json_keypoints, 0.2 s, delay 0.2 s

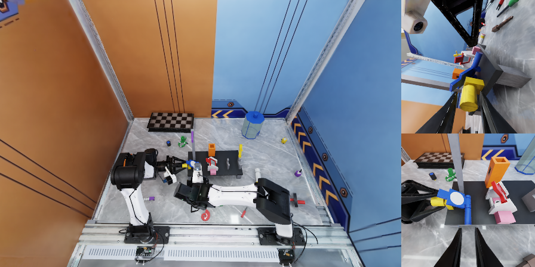R 245 75 104, 85 2 -53, 3 -100 0, 21. L 322 156 87, 11 -99 -3, -25 0 -97, 39. Camera -131 52 897, 64 1 -77, 1 -100 -1
{"right": {"points": [143.5, 72.1, 167.4, 244.4, 95.4, 103.5, 245.6, 54.0, 103.6]}, "left": {"points": [308.4, 274.9, 90.5, 314.3, 155.6, 58.6, 329.1, 155.7, 115.7]}}

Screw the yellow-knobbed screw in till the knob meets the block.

{"right": {"points": [143.5, 71.9, 167.5, 244.5, 95.1, 103.6, 245.6, 54.3, 103.6]}, "left": {"points": [307.7, 274.6, 90.0, 295.4, 153.0, 71.9, 346.3, 157.8, 101.3]}}
